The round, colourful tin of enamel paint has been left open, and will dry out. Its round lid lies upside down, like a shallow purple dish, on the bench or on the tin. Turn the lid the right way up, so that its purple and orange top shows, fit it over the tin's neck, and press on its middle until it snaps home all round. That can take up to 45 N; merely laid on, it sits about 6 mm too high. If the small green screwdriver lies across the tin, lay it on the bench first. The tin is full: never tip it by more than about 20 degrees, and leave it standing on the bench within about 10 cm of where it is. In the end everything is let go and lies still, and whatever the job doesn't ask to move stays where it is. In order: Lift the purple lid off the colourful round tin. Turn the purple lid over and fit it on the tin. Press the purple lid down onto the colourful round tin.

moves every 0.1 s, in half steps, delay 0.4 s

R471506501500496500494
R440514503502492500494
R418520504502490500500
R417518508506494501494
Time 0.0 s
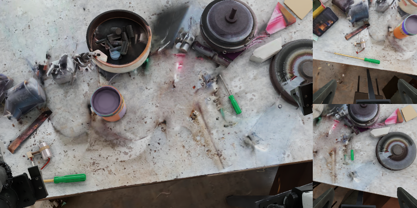C574 R586679312484588545593498536094 L421682263486587547597502526094

R422514515508498502494
R423514518508500502500
R420516521508500502493
R419518521508500502493
R419518521508500502500
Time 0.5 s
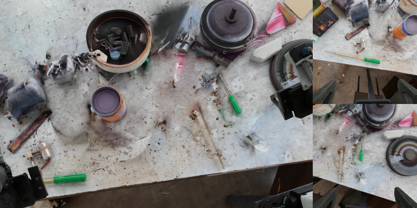C574 R573683311479589541589500546085 L421682263486587547597502526094

R419516521508500502494
R417516520509500504494
R417516520509498504500
R415514520509498504493
R413514520510498502493
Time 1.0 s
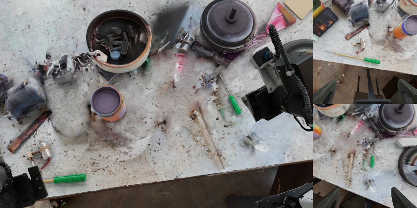C574 R554688311475588541585500553074 L421682263486587547597502526094

R410512521510498502500
R408504521511496504494
R408494525513496509494
R406490524515496509500
R404492522515496509493
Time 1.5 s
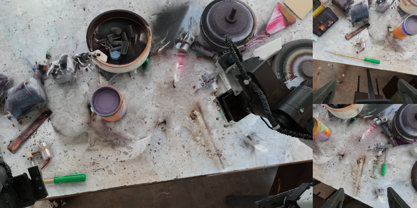C574 R538694311473588539582500558065 L421682263486587547597502526094

R402496520513494509493
R404496520513494509500
R404496522513494509494
R402496520513494509494
R401496517513494507500
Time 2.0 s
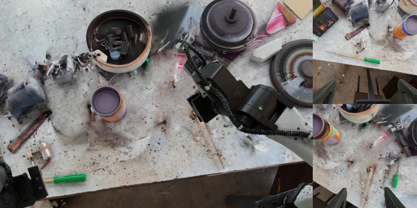C574 R519699312469587538577499564053 L421682263486587547597502526094

R401498517511494506494
R401500517511494506494
R405504516511494506500
R409512517509494506495
R411520517509494506495
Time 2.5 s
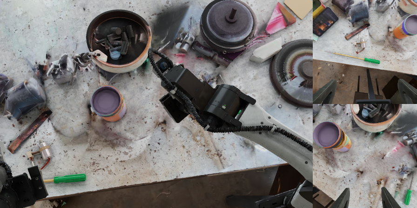C574 R503702313465586538573499569046 L421682263486587547597502526094

R417522518509496506500
R438514514509498504500
R452514515509498504500
R462512517509500506500
R465514522509500506500
